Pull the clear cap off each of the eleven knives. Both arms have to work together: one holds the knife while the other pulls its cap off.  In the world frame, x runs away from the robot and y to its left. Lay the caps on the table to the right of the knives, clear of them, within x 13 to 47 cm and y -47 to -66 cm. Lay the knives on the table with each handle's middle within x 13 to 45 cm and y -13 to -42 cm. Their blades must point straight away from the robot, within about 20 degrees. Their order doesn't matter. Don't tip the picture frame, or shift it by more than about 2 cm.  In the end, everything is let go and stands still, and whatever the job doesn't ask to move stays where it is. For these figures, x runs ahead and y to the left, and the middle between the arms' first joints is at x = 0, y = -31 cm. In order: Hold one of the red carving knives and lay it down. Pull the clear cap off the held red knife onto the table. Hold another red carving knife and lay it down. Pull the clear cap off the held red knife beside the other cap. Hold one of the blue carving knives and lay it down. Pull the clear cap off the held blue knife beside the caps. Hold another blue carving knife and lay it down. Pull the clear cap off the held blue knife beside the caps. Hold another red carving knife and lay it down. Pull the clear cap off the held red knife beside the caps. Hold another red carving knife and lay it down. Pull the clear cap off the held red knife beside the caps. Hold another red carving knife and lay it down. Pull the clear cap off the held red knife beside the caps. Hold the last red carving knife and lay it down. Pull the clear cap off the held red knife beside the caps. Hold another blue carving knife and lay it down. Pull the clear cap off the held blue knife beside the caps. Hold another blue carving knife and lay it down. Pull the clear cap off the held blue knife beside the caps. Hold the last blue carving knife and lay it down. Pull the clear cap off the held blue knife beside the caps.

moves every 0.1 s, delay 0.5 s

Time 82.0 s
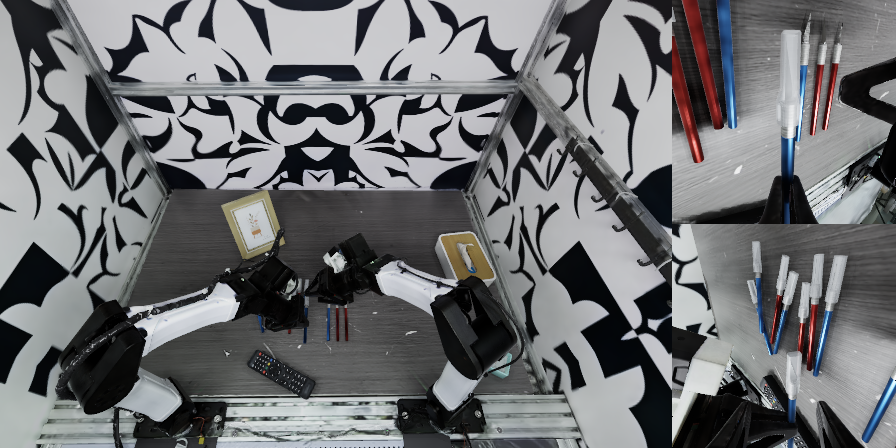C551 R485698348424565498565576500046 L482704332553585501585447502007

R494518499 L504495497500501496494
R494518499 L503496498500501496494
R496516499 L503496498500501497494
R498514500 L503496498
R500512500 L503496498
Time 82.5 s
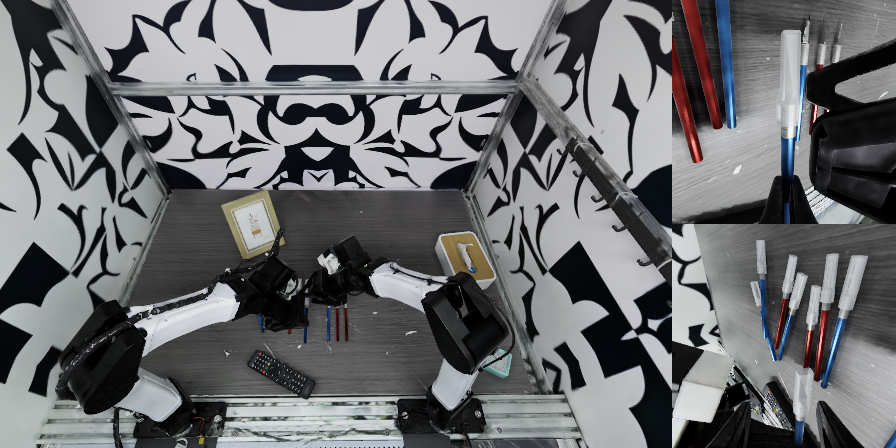C551 R481700349423564498564577500046 L483704332554584501584446502007

R501512500 L503496498
R501513499 L503496498
R501513499 L503496498
R501513499 L502496498
R501513499500502498500 L502497498
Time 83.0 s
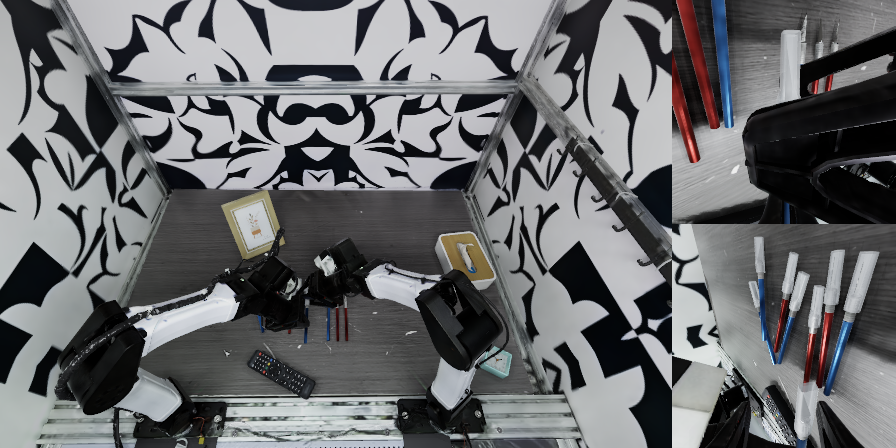C551 R479702349423564498564577500046 L483704332555584501584445502007

R502513499500502498500 L501499499
R502512499
R501509499
R501508499
R501508499
R501508499
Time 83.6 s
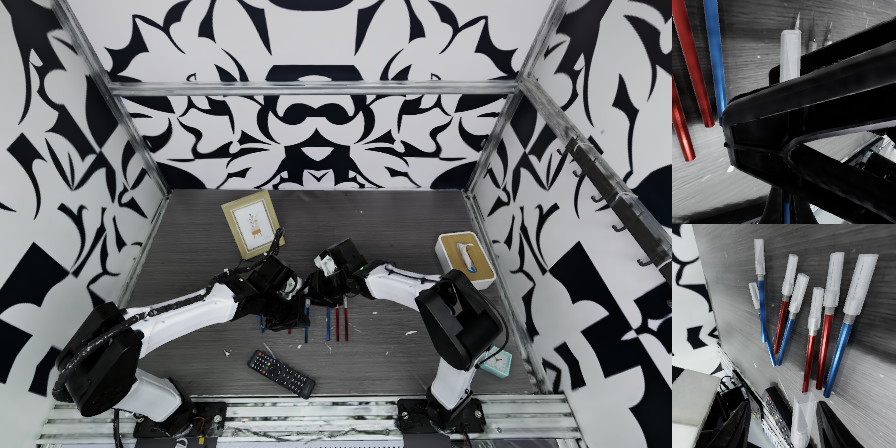C551 R479702349423564498564577500046 L483703332556583501583444501007

R501508499
R501508499
R501508499
R501507499
R500504499
